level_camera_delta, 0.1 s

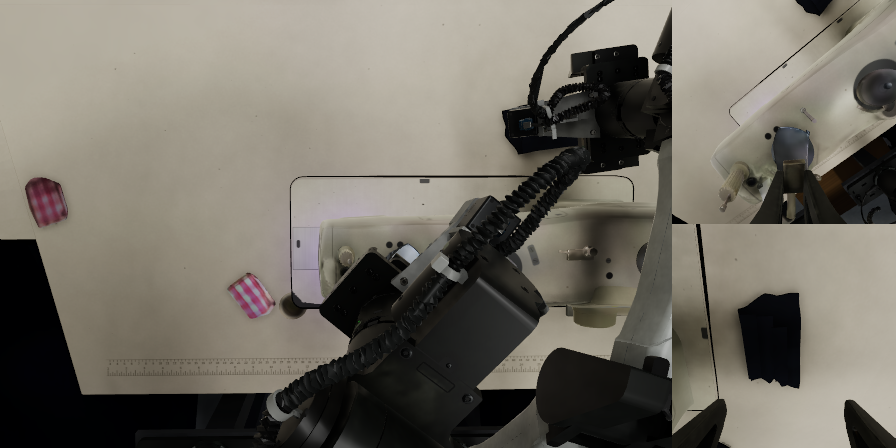R 310 649 99, 0 99 13, -15 -13 98, 85. L 68 469 -78, 19 96 21, 77 -2 -63, 14. Camera 741, 2 100 -6, 100 -2 0

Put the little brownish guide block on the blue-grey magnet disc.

R500500500500500500501 L500504501503499501496
